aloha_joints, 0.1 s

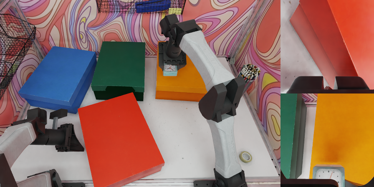R joints 22 131 143 -77 12 20, 458 -142 195, 46 -3 -89, -2 -100 2, 59. L joints 15 68 29 -46 45 19, 149 233 55, 24 -66 -71, -20 -75 63, 0. Camera -110 3 768, 60 -1 -80, -2 -100 1
[0.270, 1.180, 0.500, -0.803, 0.777, 0.333, 0.00, 0.386, 2.291, 2.492, -1.341, 0.203, 0.354, 0.80]

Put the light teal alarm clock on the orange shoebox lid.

[0.270, 1.180, 0.500, -0.803, 0.777, 0.333, 0.01, 0.337, 2.414, 2.668, -1.344, 0.152, 0.304, 0.62]
